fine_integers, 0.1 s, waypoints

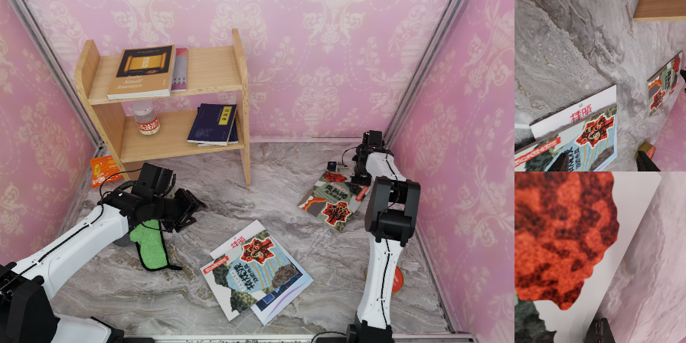R 562 -419 13, 44 -8 -90, 88 -18 44, 0. L 316 108 157, 37 -52 -77, 45 -63 64, 51. Camera -121 -53 877, 63 0 -78, 0 -100 0
56170,-41948,1314,21346,17547,4205,0,31632,10806,15699,23490,7498,2669,5082

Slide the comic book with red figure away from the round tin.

53486,-40827,-188,21920,18346,3306,0,31582,10825,15737,23483,7488,2679,5040
